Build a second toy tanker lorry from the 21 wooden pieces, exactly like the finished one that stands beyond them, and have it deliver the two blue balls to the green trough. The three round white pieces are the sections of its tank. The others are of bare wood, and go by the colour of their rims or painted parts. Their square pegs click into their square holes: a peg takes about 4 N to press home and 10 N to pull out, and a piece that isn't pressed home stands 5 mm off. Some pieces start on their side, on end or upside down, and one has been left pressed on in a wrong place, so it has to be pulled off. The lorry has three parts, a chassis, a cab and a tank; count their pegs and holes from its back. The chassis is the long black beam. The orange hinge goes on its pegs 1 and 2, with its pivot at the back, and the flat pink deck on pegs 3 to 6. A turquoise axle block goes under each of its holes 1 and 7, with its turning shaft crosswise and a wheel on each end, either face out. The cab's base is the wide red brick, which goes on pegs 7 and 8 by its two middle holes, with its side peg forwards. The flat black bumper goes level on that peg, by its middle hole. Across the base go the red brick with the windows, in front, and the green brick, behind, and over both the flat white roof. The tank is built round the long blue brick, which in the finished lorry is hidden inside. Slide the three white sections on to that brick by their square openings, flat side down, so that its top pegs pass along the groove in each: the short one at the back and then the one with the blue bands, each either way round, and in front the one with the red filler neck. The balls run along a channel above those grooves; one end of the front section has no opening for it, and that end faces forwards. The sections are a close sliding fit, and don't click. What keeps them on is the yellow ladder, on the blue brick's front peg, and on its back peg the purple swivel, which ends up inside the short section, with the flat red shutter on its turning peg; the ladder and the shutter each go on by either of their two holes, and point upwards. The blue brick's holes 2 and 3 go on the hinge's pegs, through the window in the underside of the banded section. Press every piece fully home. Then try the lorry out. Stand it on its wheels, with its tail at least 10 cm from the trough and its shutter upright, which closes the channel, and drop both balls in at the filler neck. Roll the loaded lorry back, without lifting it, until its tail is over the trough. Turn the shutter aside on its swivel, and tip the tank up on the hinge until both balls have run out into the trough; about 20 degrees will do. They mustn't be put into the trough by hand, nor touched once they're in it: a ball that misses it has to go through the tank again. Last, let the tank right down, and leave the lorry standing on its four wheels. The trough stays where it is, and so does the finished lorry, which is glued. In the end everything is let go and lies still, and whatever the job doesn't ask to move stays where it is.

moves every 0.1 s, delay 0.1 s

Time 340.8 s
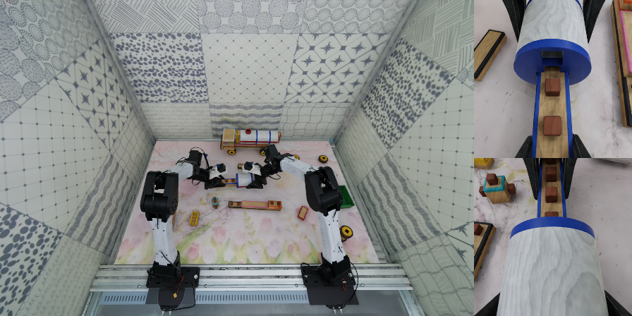C550 R515709382422562494493500600076 L488711381578562509511501401031

R465473485500490518490 L521484498501505490490
R465472485501490518490 L521484498501505490490
R465473485500490518490 L521485498501505489490
R465472485500490518490 L521484498501505489490
R465472485501490518490 L521484498501505490490
R465473485500490518490 L521484498501505490490
R465472485501490518490 L521484498501505489490
R465472485500490518490 L521485498501505489490
R500500500500500500490 L500500500500500500490
hold
R498499499
R498499499
R498499499
R498499499
R498499499
R498499499
R498499499
R497492495500497506490 L508495499500502496490
R495484492501494511490 L514490498501503493490
R494477488501492517490 L520486497501505490490
R493470485501489522490 L526481497501506487490
R486469485502488520490 L523481498502506487490
R477469486503487516490 L520481499503506487490
R472469485503485517490 L517482499503506488490
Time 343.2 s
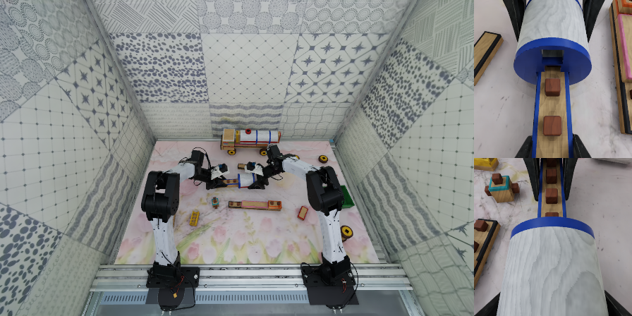C550 R517709382420560493492501600076 L490711380578563508511499401031

R469469484503484519490 L517482500503506488490
R464471485503486521490 L516483500504506489490
R460471485504488523490 L516484500504506490490
R456472485504490522490 L516484500504506490490
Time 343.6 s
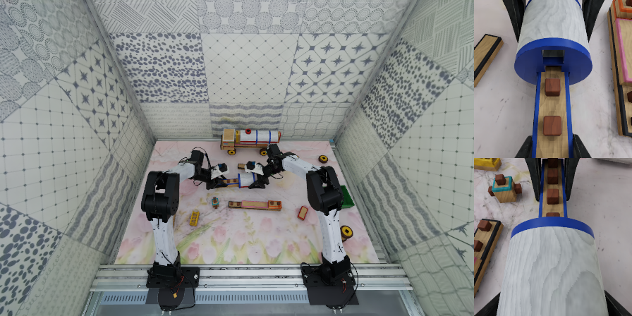C550 R517708382421561492491502600076 L490711380579561508511498401031

R453472485504490520490 L516484500504506490490
R453470483503490519490 L518483499504506489490
R455469483503490518490 L521482498503506488490
R458470484502490517490 L520483498502506489490
